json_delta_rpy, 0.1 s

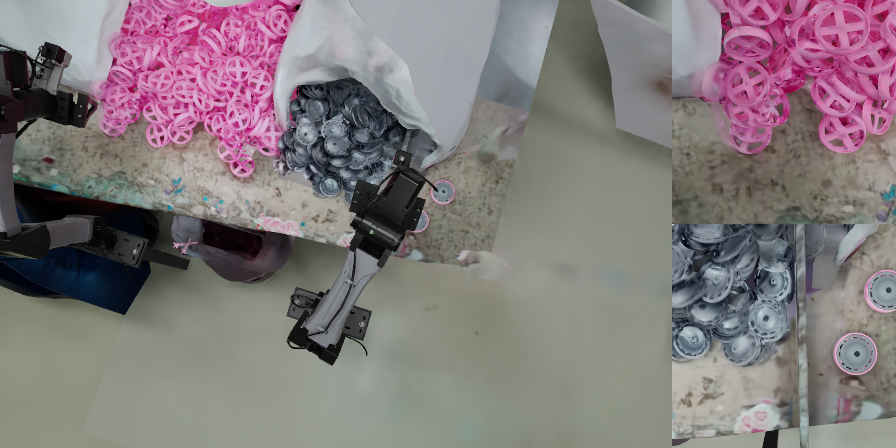R 269 -353 306, 46 -1 -89, 0 -100 1, 92. L 268 353 310, 48 -1 -88, -1 -100 1, 92. Camera 17 -303 1351, 16 3 -99, 30 -95 1

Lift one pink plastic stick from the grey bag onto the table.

{"left": {"position": {"x": -2.2, "y": -14.4, "z": -7.8}, "rotation": {"roll": 0.1, "pitch": 1.3, "yaw": -2.8}, "grip": 0.99}}
